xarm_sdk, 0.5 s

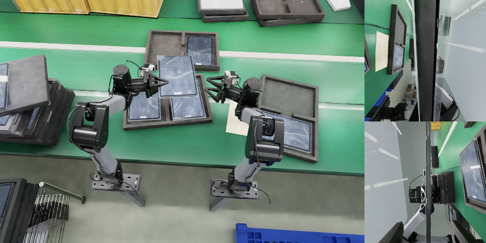R 380 -120 235, 35 94 1, -8 4 -100, 59. L 373 63 237, 18 -98 -3, 8 -1 100, 9. Camera -195 -30 963, 47 2 -88, 6 -100 1
right.set_servo_cartesian([380.5, -120.1, 235.0, -89.3, 5.2, -20.3])
right.set_gripper_position(547)
left.set_servo_cartesian([373.2, 63.1, 236.8, 91.5, 4.6, 10.2])
left.set_gripper_position(80)

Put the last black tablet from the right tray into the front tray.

right.set_servo_cartesian([365.8, -118.3, 243.2, -88.5, 3.9, -16.5])
right.set_gripper_position(552)
left.set_servo_cartesian([368.3, 63.2, 241.4, 90.1, 2.6, 10.6])
left.set_gripper_position(0)
